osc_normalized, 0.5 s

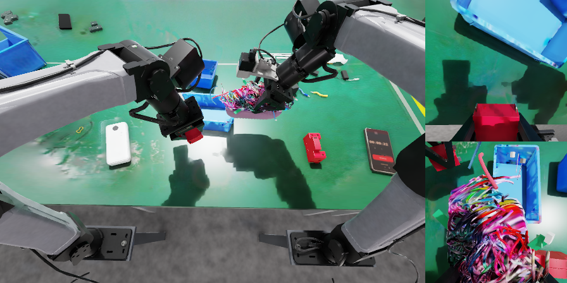R 356 -115 154, -2 54 -84, 100 -5 -6, 67. L 275 54 116, 5 -25 -97, 38 -89 25, 42. Camera 33 -9 561, 43 1 -90, 2 -100 -1

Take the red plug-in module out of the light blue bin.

[0.139, 0.442, -0.024, 0.000, -0.006, 0.005, -0.23, -0.044, -0.004, 0.001, -0.173, 0.182, 0.256, 0.31]
